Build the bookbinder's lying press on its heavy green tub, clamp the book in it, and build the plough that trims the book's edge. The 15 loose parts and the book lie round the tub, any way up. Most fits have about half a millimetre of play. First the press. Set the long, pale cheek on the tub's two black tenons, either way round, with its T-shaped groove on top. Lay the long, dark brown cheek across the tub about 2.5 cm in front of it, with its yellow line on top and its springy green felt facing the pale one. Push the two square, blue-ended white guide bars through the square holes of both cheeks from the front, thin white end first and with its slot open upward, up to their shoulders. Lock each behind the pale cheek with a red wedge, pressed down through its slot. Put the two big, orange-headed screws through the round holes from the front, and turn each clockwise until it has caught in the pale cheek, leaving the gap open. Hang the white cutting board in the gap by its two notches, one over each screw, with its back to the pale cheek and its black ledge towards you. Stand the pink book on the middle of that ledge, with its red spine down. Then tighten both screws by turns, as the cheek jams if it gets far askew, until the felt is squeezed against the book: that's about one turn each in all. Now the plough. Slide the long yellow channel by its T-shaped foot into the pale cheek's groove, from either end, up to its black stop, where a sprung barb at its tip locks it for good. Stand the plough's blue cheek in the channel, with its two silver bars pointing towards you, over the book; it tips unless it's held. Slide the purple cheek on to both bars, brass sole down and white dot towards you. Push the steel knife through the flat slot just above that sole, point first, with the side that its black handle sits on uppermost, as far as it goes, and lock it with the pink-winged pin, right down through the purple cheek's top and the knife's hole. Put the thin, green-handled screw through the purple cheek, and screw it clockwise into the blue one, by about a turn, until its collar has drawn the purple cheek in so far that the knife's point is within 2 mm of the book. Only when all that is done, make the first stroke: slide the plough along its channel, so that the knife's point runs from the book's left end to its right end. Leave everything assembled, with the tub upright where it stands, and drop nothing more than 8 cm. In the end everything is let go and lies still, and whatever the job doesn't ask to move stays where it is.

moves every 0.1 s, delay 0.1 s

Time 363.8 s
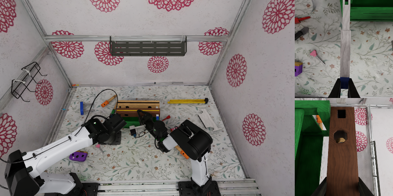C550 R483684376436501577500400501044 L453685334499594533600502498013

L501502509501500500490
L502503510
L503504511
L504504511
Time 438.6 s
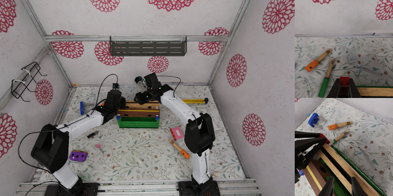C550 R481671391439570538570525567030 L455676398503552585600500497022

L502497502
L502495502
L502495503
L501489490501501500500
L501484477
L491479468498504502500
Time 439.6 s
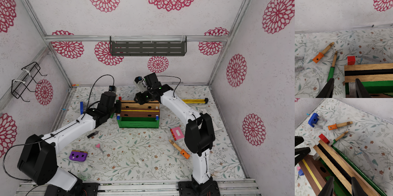C550 R481671391439570538570525567030 L449672388506558581599503490041

L468509510493523504500
L483505509496522502500
L488507513500523501500
L488505519503523500500
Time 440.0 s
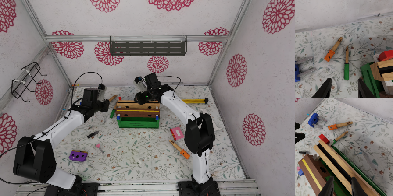C550 R481671391439570538570525567030 L434677391514566574597505477045

L485502523506523498500
L480502526509521497500
L483501526511521497500
L485501526512521497500
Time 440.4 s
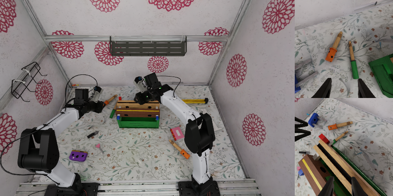C550 R481671391439570538570525567030 L424686395526569568592502462045

L493493522512516497500
L492494522513515497500
L489497522514515497500
L483504525514515496500
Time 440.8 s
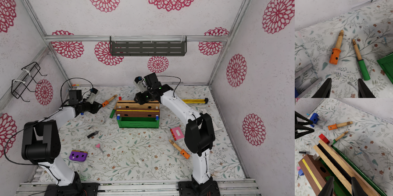C550 R481671391439570538570525567030 L418693399536566566587501451045

L486500520512511497500
L489501520512510497500
L493498521513509497500
L493501523513509497500
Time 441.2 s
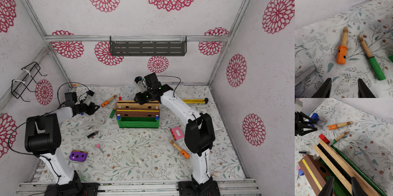C550 R481671391439570538570525567030 L412700403543563565584500445045

L491502520511507497500
L496499516509506498500
L503494514509505498500
L507492512508505499500
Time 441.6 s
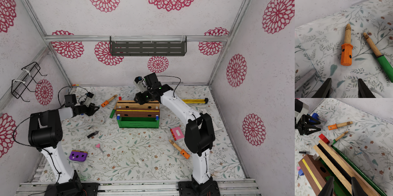C550 R481671391439570538570525567030 L409707406547560565582499442045

L507493511506504499500
L506495509505504499500
L507496509505504498500
L508496509505504498500
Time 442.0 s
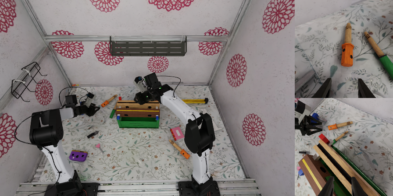C550 R481671391439570538570525567030 L409709406547560565581498442045

L508495509505504498500
L508493509505504499500
L507490509505504499500
L506487509506503499500
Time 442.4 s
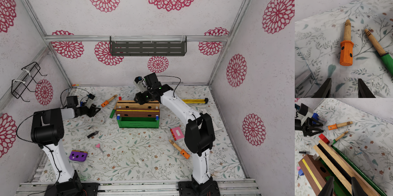C550 R481671391439570538570525567030 L410712406548560564581497441045

L506487509506503499500
L506488508505503499500
L506488507505503499500
L505489507505503499500
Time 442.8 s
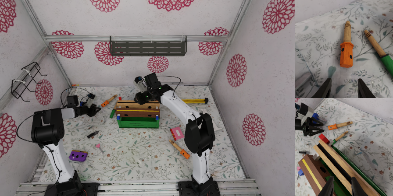C550 R481671391439570538570525567030 L410711407549559564580498441045

L503492504504502499500
L501495502
L501498501
hold
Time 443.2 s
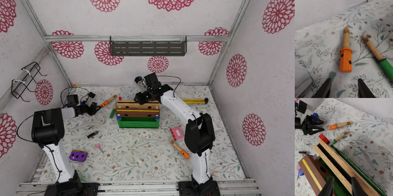C550 R481671391439570538570525567030 L412709409551556565579500439045

hold
hold
L504507509500499501500
L509513518500497503500
L508514518500497503500
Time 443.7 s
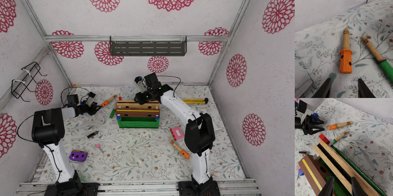C550 R481671391439570538570525567030 L412709410551556565579501438045

L507516516499496502500
L503514514498495501500
L500510513499495501500
L500510512499496501500
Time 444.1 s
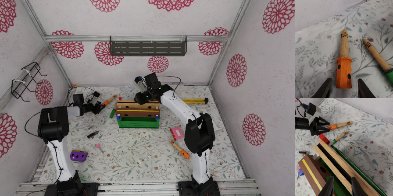C550 R481671391439570538570525567030 L417713414551556565578502437045

L501510510499496501500
L501510510498496501500
L500510509498496501500
L500509508498496501500
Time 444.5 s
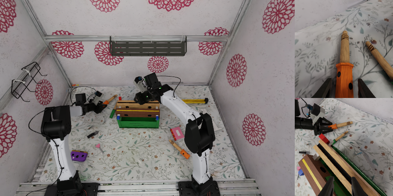C550 R481671391439570538570525567030 L419715417551556565578502437045

L498508506498496501500
L500507504498497500500
L501505503498498499500
L501505503
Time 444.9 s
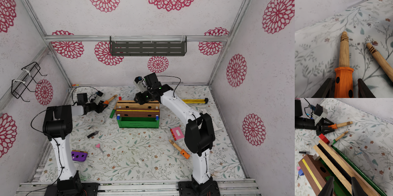C550 R481671391439570538570525567030 L420716419551556565578502437045

L499504502
L498504501
L498504501
L498504501
L498504501
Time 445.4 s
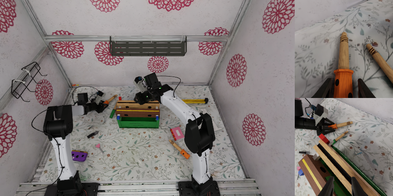C550 R481671391439570538570525567030 L421717419552556565578501437045

L498504501
L498503501
L498501501
L498500501
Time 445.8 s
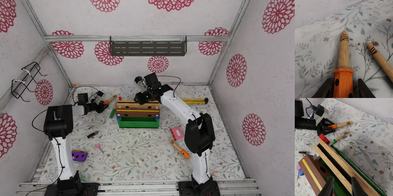C550 R481671391439570538570525567030 L421717419552557564578499438045

hold
hold
hold
hold
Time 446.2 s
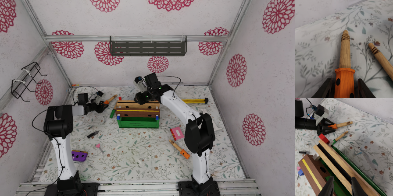C550 R481671391439570538570525567030 L420718419551557565579500438045

L500499500501500500460
L500499500501501500460
L500499500501500500475
L500500499500500500475
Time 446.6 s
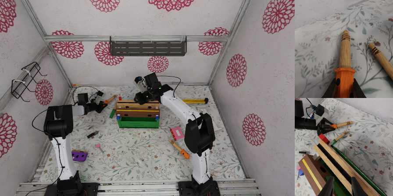C550 R481671391439570538570525567030 L420718419551557565579500439026

L500500499500501500475
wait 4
R506504494498496498518 L499487497498499500490
R512506488497492495518 L499475494496498500490
R519504485499487493510 L498464485492495500490
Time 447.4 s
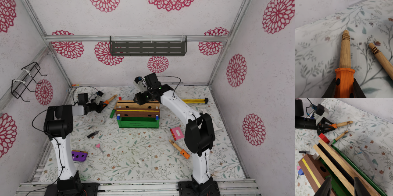C550 R482671391439571536570525567043 L420718419551557564579500439026

R524498485502484492500 L498453476490493500490
R518494489503486495500 L498458481493494500490
R516490488505485496500 L499464474492492500490
R515487487506484497500 L500475466488490499490
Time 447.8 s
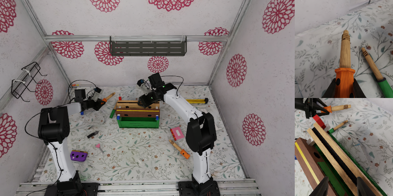C550 R488675388442576529564521574048 L419706415548560564581497442026

R518485486506483496500 L500477457485488499490
R514484488505486498500 L500477468489490500490
R514482487506485498500 L498476467490489501490
R515482485506484499500 L496482461489488501490
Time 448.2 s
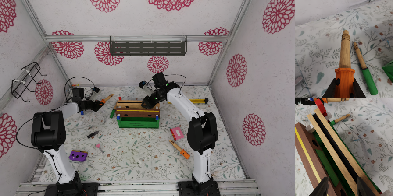C550 R493676386442578523555517581048 L420699407543566561586491449026

R518482483506482498500 L496486450486486501490
R514482486505486500500 L497488462489489501490
R514482484505484500500 L496484464492487502490
R515483481505482500500 L495483462494484503490
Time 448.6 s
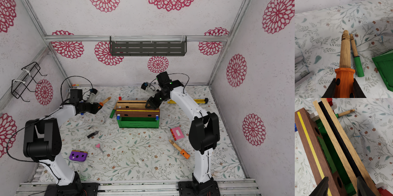C550 R498676384442580518545513588048 L420695396537572558590487459026

R516482481505482501500 L495484459494483504490
R519482479506480501500 L496469471502482505490
R519482476507477502500 L496460484508480506490
R514482478506480503500 L495468490508483505490
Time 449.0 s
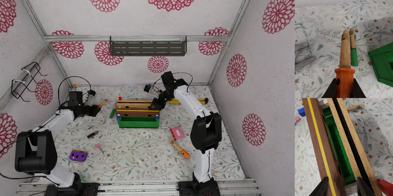C550 R504676381442580511532510594048 L420688387526574561595490471026

R512486478507480503500 L495465495512482504490
R511491478507479504500 L495462499515480503490
R508492480506483504500 L496467500513483503490
R503498484504487504500 L497458505516485501490
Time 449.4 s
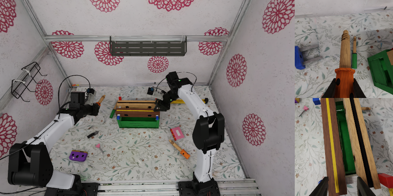C550 R509675378439579506515504599048 L422679385515569571599496483026

R497501488503489504500 L495453508518485500490
R494502490503491504500 L496450509519485500490
R495499492502493504500 L500442509522486498490
R496498492501495503500 L500436509524486497490
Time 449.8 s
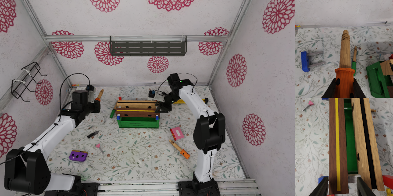C550 R509677377438579504506500600048 L424671387506561579600499493026

R497495493500497503500 L499433509524486496490
R497495492499497503500 L500429507526486494490
R498495492499498503500 L500427505527486493490
R498495492499498503500 L499434502524487493490
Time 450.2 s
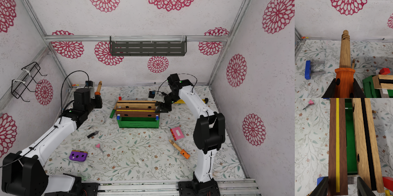C550 R509677377438578504505499600048 L426659389500547588600498501026

R498496493498498502500 L499433500524487491490
R499495494 L499430497525487489490
R500495496 L498436496523489490490
R500495498 L499433492524489488490
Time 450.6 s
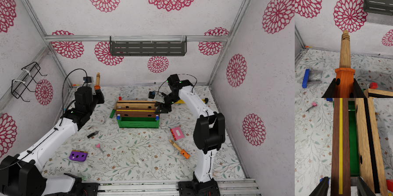C550 R508677376436577501503501600048 L430647390496532595599492507026

R500496499 L499431490525488486490
R500496500 L499438489522489487490
R500497501 L499436485522489484490
R500498502 L499435481523489482490
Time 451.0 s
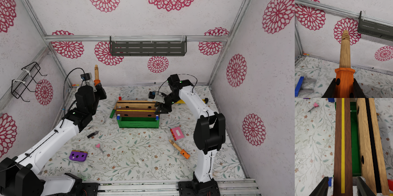C550 R508676375436577501502501600048 L433634389491515598597481512026

R500498502 L497445482520491484490
L499447477519491481490
L501448474519491479490
L511460468515492477490
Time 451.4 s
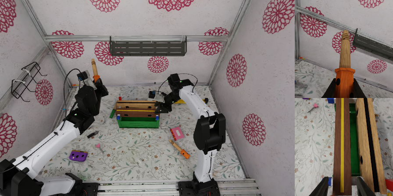C550 R508675375436577501502500600048 L437625386488504599594469513026

L515472464512493476490
L507482470508493480490
L505495473504494483490
L506506475500495487490
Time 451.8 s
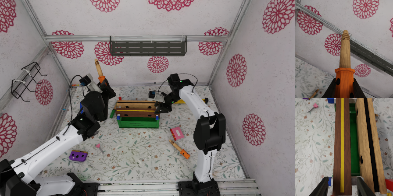C550 R508675375436577501502500600048 L446620378488499599587452510026

L512516473498497489490
L509516477497498492490
L507522480495499496490
L507525480494499498490
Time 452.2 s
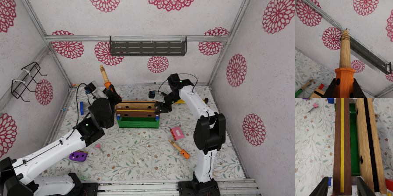C550 R508675375436577501502500600048 L454624372489501599583445510026

L512531478492501500490
L508525482493501500490
L504528484493500502490
L504533484492500504490
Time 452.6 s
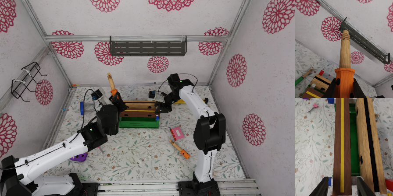C550 R508675375436577501502500600048 L460631367494508600583445509026

L509541481490502507490
L506534484491501506490
L503536483491500507490
L502541482491500509490
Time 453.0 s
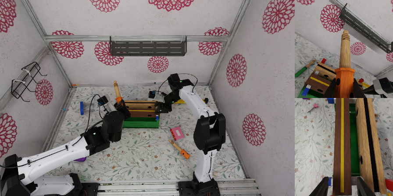C550 R508675375436577501502500600048 L465640362500516599585449509026

L503547478490502511490
L499537484492500510490
L496535483492500510490
L496536481492501510490
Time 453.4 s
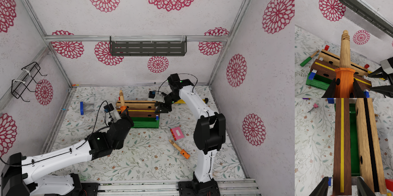C550 R508675375436577501502500600048 L469651357503525597590456508026

L497544477490502512490
L495536482492501511490
L493536482492501512490
L491538480492503513490
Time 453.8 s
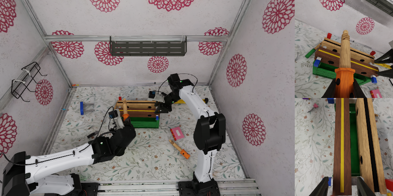C550 R508675375436577501502500600048 L471661351505533594593465507026

L491544475490504515490
L491535481492503513490
L488534481493502514490
L484537480493503515490
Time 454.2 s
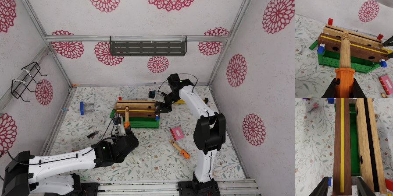C550 R508675375436577501502500600048 L471671345507542591597475504026

L484535481493502515490
L483534483493503516490
L484529486495503515490
L485524488496502513490
